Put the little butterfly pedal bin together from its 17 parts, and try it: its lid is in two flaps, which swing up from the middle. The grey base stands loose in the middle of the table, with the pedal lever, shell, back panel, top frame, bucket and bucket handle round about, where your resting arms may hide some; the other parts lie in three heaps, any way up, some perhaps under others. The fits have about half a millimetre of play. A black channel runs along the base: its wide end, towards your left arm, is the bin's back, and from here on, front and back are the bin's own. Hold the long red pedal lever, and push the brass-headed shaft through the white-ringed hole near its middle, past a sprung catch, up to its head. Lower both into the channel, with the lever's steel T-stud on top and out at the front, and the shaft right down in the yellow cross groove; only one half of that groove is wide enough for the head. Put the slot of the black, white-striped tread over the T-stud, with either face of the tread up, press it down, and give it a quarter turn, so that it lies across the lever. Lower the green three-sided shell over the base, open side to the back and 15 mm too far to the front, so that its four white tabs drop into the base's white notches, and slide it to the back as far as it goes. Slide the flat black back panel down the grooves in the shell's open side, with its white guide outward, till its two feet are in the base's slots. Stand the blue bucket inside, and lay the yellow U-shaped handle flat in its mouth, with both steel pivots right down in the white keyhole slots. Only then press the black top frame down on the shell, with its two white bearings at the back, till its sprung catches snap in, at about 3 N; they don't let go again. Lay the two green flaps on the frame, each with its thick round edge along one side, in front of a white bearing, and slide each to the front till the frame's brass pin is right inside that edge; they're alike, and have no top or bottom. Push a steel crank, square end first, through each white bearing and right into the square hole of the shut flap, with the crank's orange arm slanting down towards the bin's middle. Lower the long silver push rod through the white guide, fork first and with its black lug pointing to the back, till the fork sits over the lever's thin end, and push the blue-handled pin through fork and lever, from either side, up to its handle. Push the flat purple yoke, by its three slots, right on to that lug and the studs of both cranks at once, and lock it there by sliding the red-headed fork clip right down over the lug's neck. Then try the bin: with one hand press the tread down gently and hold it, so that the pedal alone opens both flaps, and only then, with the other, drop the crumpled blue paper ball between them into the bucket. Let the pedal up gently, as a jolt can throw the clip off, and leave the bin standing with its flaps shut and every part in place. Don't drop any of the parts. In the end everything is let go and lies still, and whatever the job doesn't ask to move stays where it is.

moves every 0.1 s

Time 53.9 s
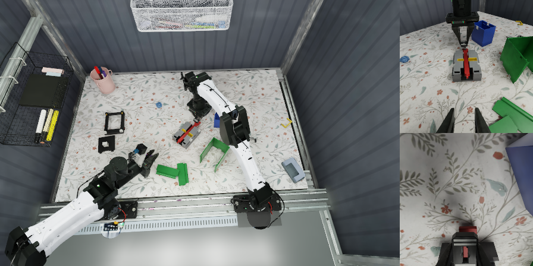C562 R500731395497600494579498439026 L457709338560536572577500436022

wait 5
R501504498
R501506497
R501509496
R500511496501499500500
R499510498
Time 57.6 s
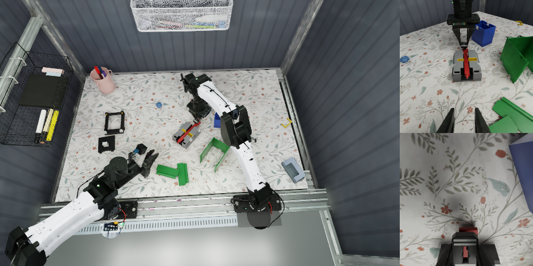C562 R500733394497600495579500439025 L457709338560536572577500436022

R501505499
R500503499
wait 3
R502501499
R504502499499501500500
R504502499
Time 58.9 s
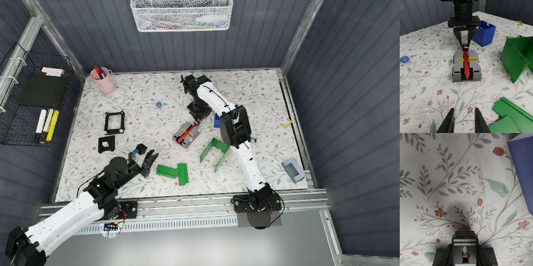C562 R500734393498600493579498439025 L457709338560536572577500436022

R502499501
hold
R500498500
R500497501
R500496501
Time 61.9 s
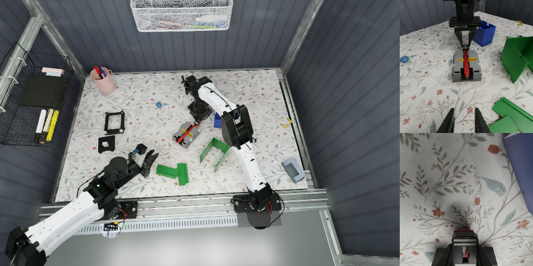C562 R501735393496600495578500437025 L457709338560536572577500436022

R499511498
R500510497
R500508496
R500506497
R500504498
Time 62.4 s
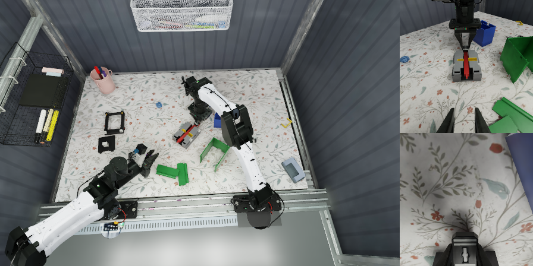C562 R501736393496600495577500436025 L457709338560536572577500436022

R500504498
R500504498
R500504498
R500504499
R500503499
R500503499
R499503499
R499503500
R499502499
R499501500
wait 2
R499500500500492500500
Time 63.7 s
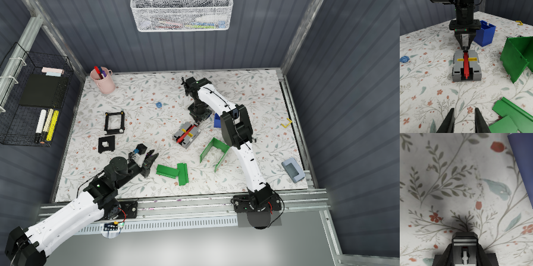C562 R500737393496600494577500437025 L457709338560536572577500436022

R498501501501485501500
R499501502501478502500
R500501502502475503500
R500501502503473503500
R500501502503473504500
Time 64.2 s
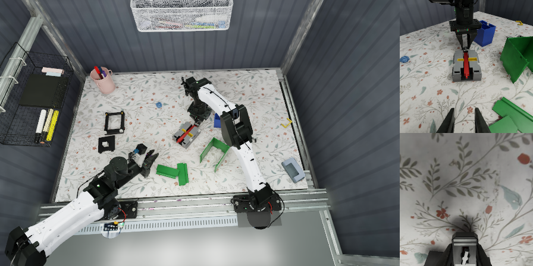C562 R500737393496600495589501454025 L457709338560536572577500436022

R501501500503472504500
R501501500503472504500
R501501500503471504500
R501501500503471504500
R501501499503471504500
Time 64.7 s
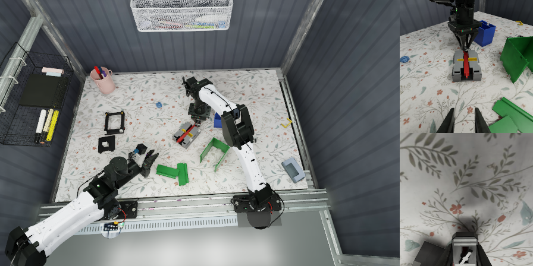C562 R499737393492600496599507488025 L457709338560536572577500436022

R501500499503471505500
R501500499503471505500
R501501499502471505500
R501500499503472504500
R501500498503472504500
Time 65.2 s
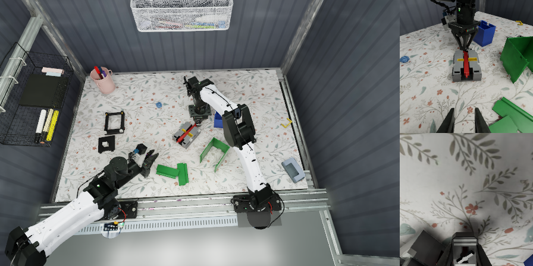C562 R499737393489599496597512521025 L457709338560536572577500436022

R501500498503472505500
R501500498503471505500
R501500498503471505500
R502500498503471505500
R502500498503471505500
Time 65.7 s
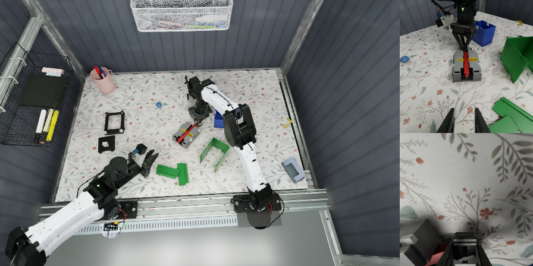C562 R498737393485599494584516551025 L457709338560536572577500436022

R502500498503471505500
R502500497503471505500
R502500497503471505500
R502500498502479504500
R503500498501487502500
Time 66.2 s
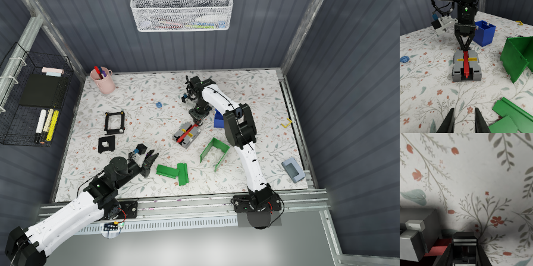C562 R498737392482598493564517575025 L457709338560536572577500436022

R503501498500493502500
R503501498499496501500
R503501498
R503501498
R503501498
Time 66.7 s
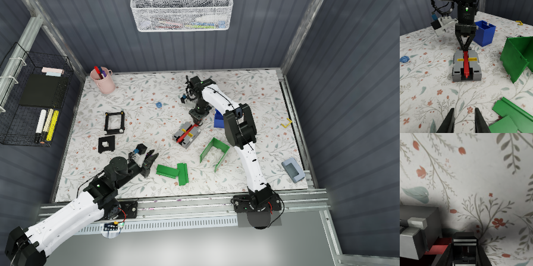C562 R497737392482598492560517578025 L457709338560536572577500436022

R502501498
R501501498
R501500498
hold
hold
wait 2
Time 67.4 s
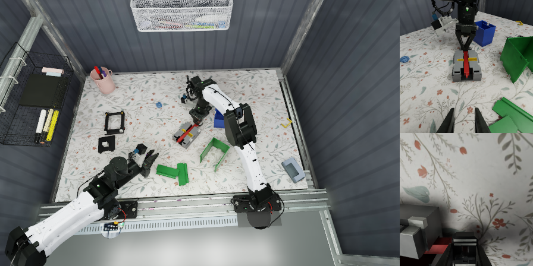C562 R498737392481598492560518578025 L457709338560536572577500436022

R501500500500501500514
R501500500500501500513
R500499500500501500509
R500498501
R500498502
R500498502
R500490502
R500482503
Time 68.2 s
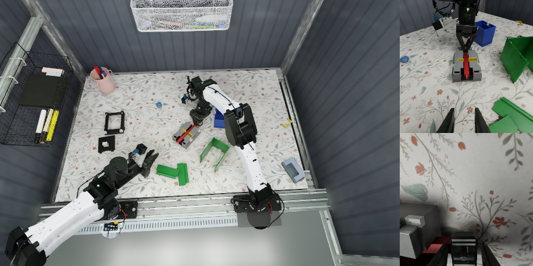C562 R498737391482598490560519577038 L457709338560536572577500436022

R502474502
R501468503503499501500
R506466495503499501500
R510462487504499501500
R518453478507499503492
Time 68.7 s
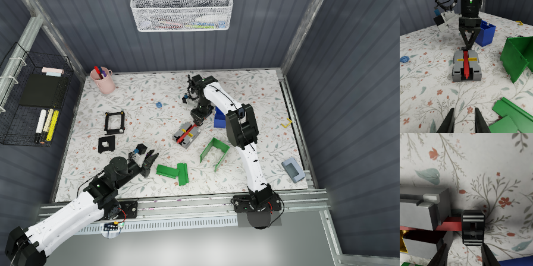C562 R501731387483598487561521577036 L457709338560536572577500436022

R524445472510499505492
R526448474513499507490
R524455480516499509494
R518467487516499509500
R516475487517498510500
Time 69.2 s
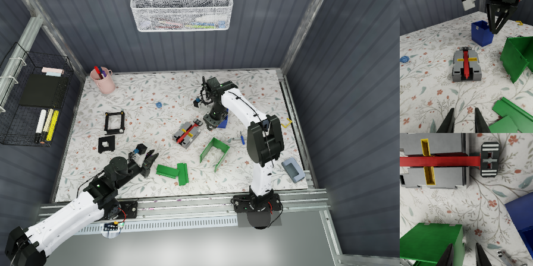C562 R514717372479598494561517578025 L457709338560536572577500436022

R515477486518498511500
R512479489517498511500
R511479489520498511500
R510482489521497512500
R508487491518497510500
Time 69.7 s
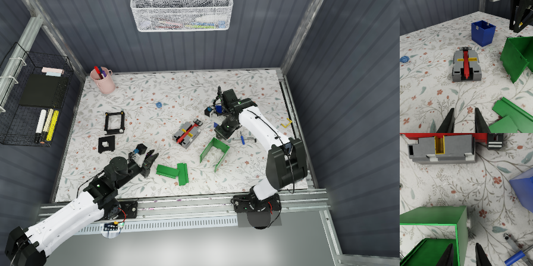C562 R523714360471595507560513579025 L457709338560536572577500436022

R505487496518497509500
R502489500518497508500
R502492498516497508500
R500489503514498507500
R498489507513498506500
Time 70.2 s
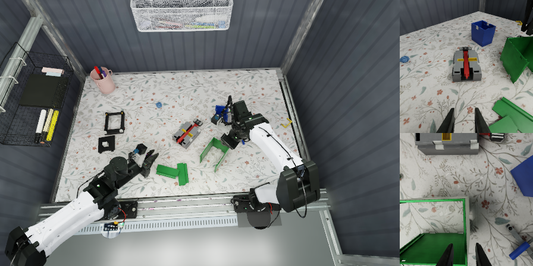C562 R527715355466592517558507581025 L457709338560536572577500436022

R497491507512498506500
R498493505511498505500
R498491506511498505500
R495492509511498505500
R494494511510498505500
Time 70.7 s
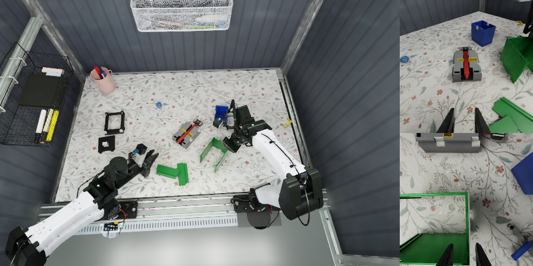C562 R529717353464591520558505581025 L457709338560536572577500436022

R493496512509498504500
R493494512509498504500
R493492513509498504500
R494490512508499504500
R494489512508499504500
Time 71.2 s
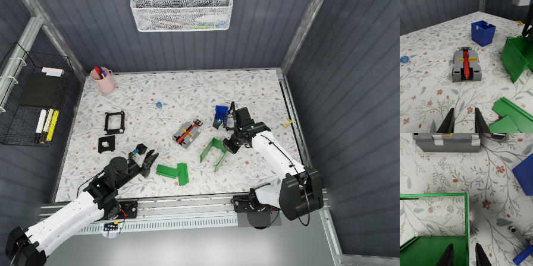C562 R528718353463591521558504582025 L457709338560536572577500436022

R494489511507498504500
R494489510507498503500
R495490508506499503500
R497491507505499502500
R498494505503500501500
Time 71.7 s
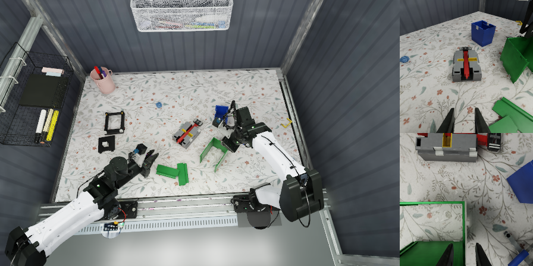C562 R527716355460588525557502582025 L457709338560536572577500436022

R499497503
R499498502
R499498501
R500498501
R500498501
R501498502
R501499501
hold
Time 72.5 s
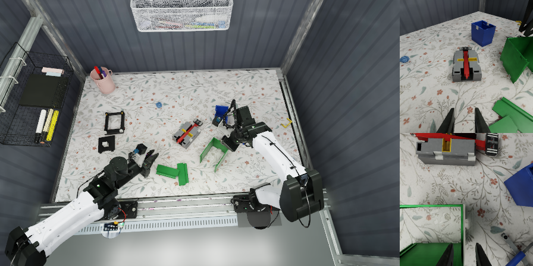C562 R527715356460588527557501582025 L457709338560536572577500436022

hold
R501502499
R501502499
R501502499
hold
R501502499
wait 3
R498505499500499500500
R496509499
R495513499
R494516499
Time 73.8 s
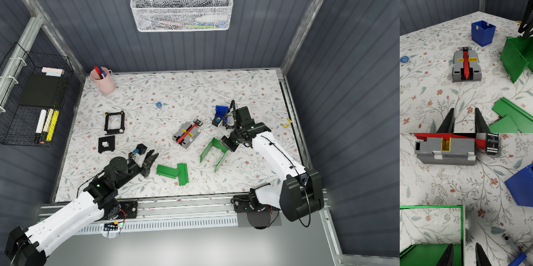C562 R526717356460588526557501582025 L457709338560536572577500436022

R495514499
R495511501
R496511502
R496513502
R496512501
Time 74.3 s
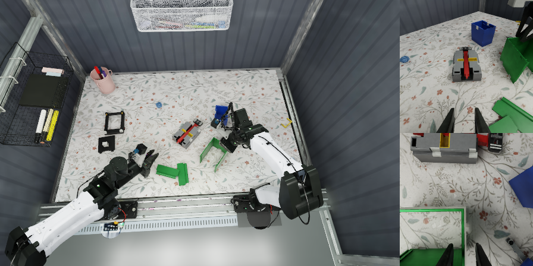C562 R525720356460588526557501582025 L457709338560536572577500436022

R496511501
R496510501
R497509500
R498508499
R498506499
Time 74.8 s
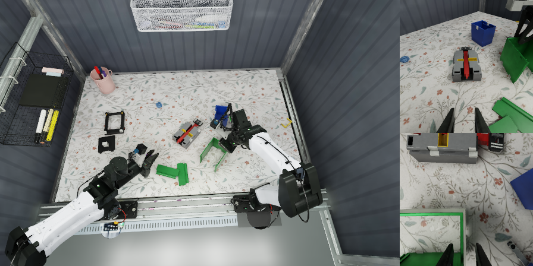C562 R525722357460588527557501582025 L457709338560536572577500436022

R498506499
R498506498
R498506498
R498505498
R499502500
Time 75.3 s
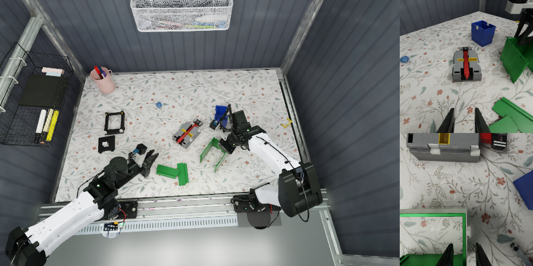C562 R525723356460588526557501582025 L457709338560536572577500436022

hold
hold
hold
hold
hold
R500501499500500500475
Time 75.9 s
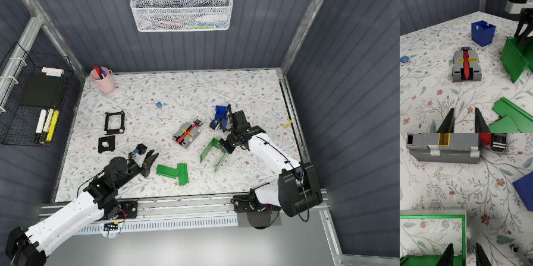C562 R524723356460588527556501583017 L457709338560536572577500436022

R500501499500500500475
R500500499500500500492
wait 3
R500491499
R500483500
R500471500
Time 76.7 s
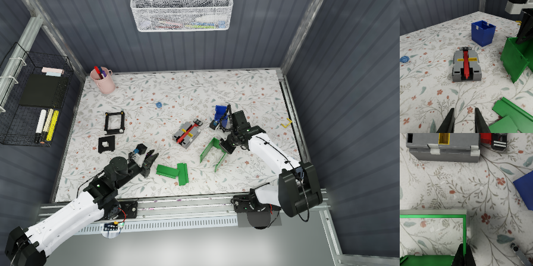C562 R525723356461588525557501582003 L457709338560536572577500436022

R499460501
R495454507
R492454511503500502498
R486461518
R481467525
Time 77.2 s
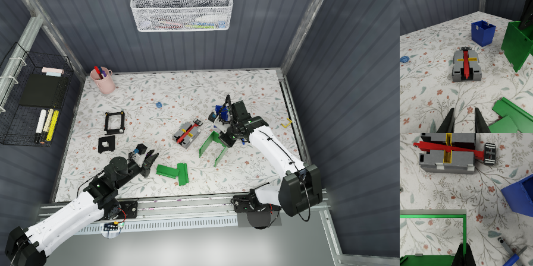C562 R522711359462589526556500583003 L457709338560536572577500436022

R476475532
R473478536500502502498
R474478534501503502498
R472479535502503502498
R470480535502503502498
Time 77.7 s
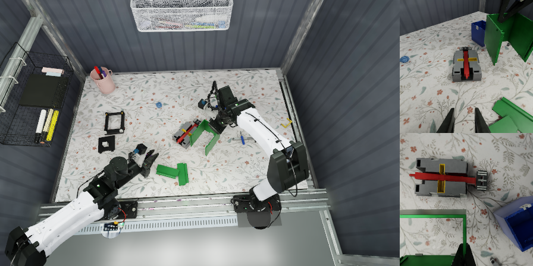C562 R512707372463590524557501582003 L457709338560536572577500436022

R471482534502502502498
R469486535502503503498
R470488532502503503498
R471489529502503503498
R479488522503502503498
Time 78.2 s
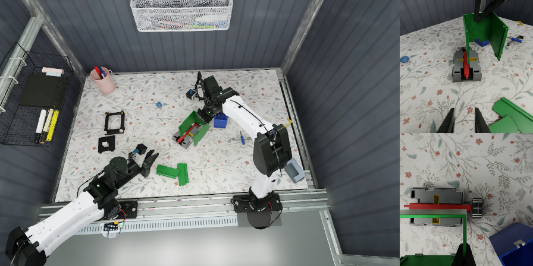C562 R501708382464590524559502581003 L457709338560536572577500436022

R482488518503502503498
R484489517503502503498
R483489518503501503498
R484490517503501503498
R488489513503501503498
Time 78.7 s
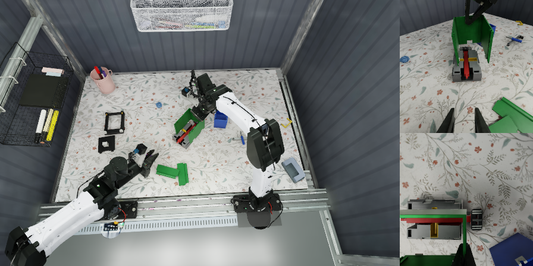C562 R496709386465590524560502580003 L457709338560536572577500436022

R491489510504501503498
R493491509504500503498
R493493509504500503498
R492496509504500503498
R492499509504500503498
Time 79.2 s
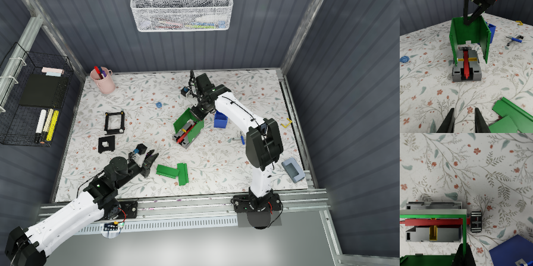C562 R496710387465590525560501580003 L457709338560536572577500436022

R493499508503500503498
R494498507502500503498
R494495507503500503498
R494494507503500503498
R495493507503500503498
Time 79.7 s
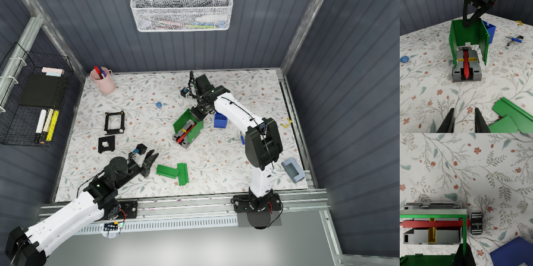C562 R495711387465590525560501580003 L457709338560536572577500436022

R495493507503500503498
R495493506502500503498
R496494505502500503498
R497495504
R497495503
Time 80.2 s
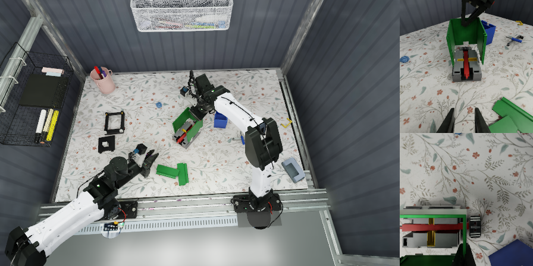C562 R494711388464589527560500580003 L457709338560536572577500436022

R498496502
R498496501
R499497501
R499497501
hold
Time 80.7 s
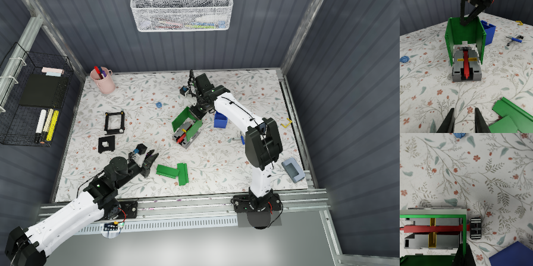C562 R494710389462589527560501580003 L457709338560536572577500436022

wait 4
R502503500
R503505501500501500498
R504507501501502500498
R504510500
R505514498500502500498
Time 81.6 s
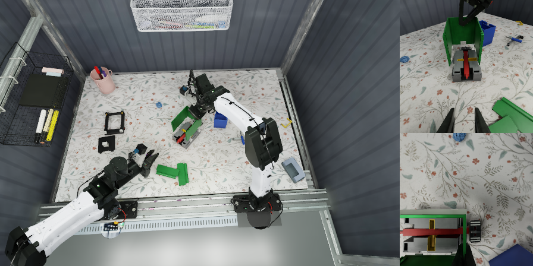C562 R493710389461588528560501580003 L457709338560536572577500436022

R506513497
R506510497
R505505498
R505503498
R505502498
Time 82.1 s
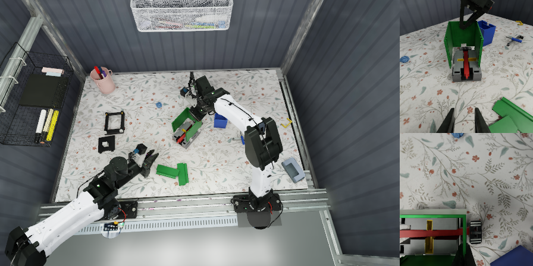C562 R493713389461588528561501580003 L457709338560536572577500436022

R505503497
R505503497
R505502497
R503499498
R503499498
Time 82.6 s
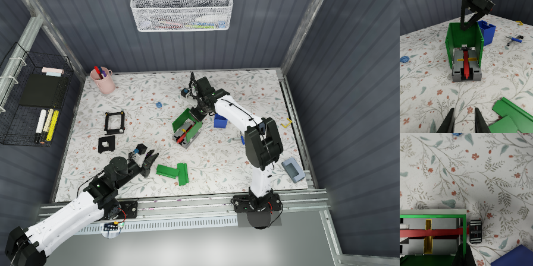C562 R494714389461588528561501579003 L457709338560536572577500436022

R503499498
R503499498
R502499499
R501499499
hold
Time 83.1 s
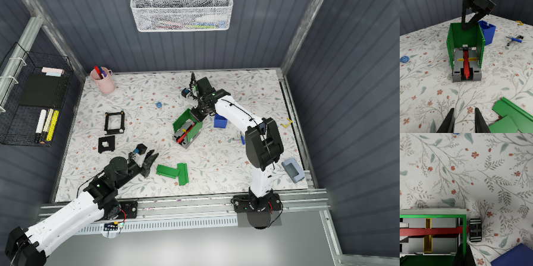C562 R495714389462588528561501579003 L457709338560536572577500436022

hold
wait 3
R499500499
R498502498
R498505499
R498507499
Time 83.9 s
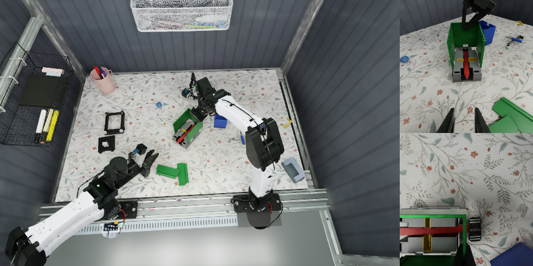C562 R495714389462588529561501579003 L457709338560536572577500436022

R498509499
R498510499
R498510500
R498509500
R499509500
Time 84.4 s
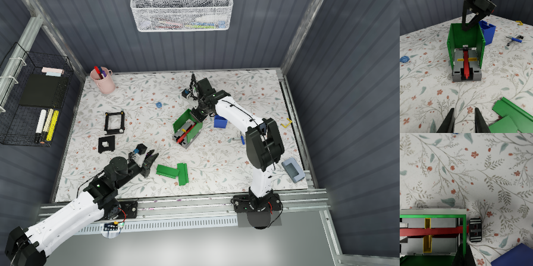C562 R495714388461588529561501579003 L457709338560536572577500436022

R499509500
R499508500
R499507500
R499506500
R499505501
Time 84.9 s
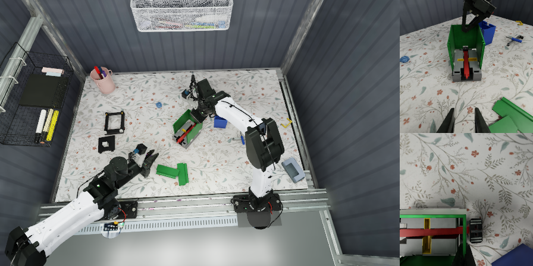C562 R495715388462588529561500579003 L457709338560536572577500436022

R499504501
R499504501
R499504500
R500504501
R500503501
R500502500
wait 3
R500500500
R500500500500500500515
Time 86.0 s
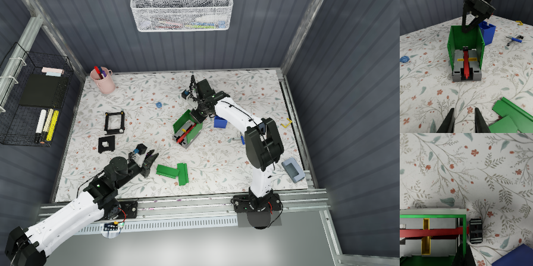C562 R495716388462588529562500579004 L457709338560536572577500436022

R500500500500500500515
R500500500500500500512
hold
R501501498
R501501498
R499501496
R497501493
R495501491
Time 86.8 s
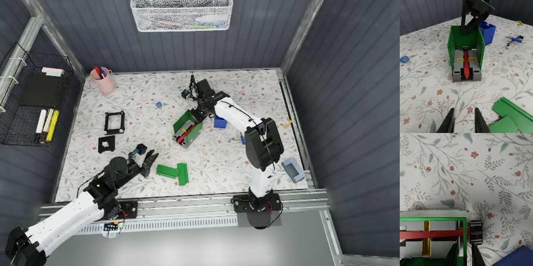C562 R494716388462587530562500579017 L457709338560536572577500436022

R494501490
R497501492
R498499492
R496499490
R496498491
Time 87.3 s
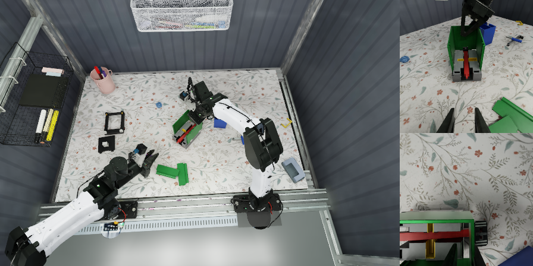C562 R492717387462588530562500578017 L457709338560536572577500436022

R495497489
R495496488
R496496489
R497495490
R499494492
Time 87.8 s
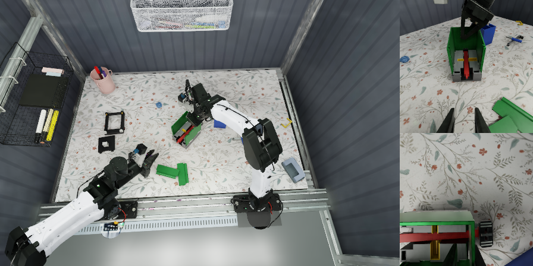C562 R491718385463588529562500578017 L457709338560536572577500436022

R499493493
R500493494
R500494496
R500495497
R500497498
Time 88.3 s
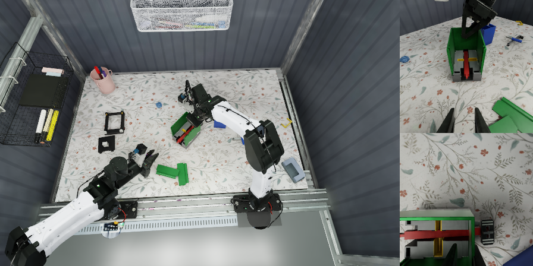C562 R491716384463588530562500578017 L457709338560536572577500436022

hold
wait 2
R503492501 L497500504498498501507
R505484504 L494501508496496503507
R504477502 L489502515492493507500
R502471501502500501500 L485501520489490509500
